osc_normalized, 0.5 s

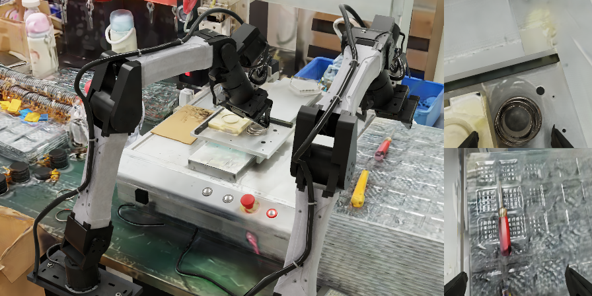R 483 -208 285, 53 -11 -84, -4 -99 11, 90. L 457 84 221, 50 -12 -86, -24 -97 0, 63. Camera -733 -535 955, 74 43 -52, 51 -86 0

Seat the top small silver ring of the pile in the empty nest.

[0.000, 0.000, 0.000, 0.000, 0.000, 0.000, -0.99, -0.004, 0.000, -0.098, -0.003, -0.002, -0.012, -0.34]
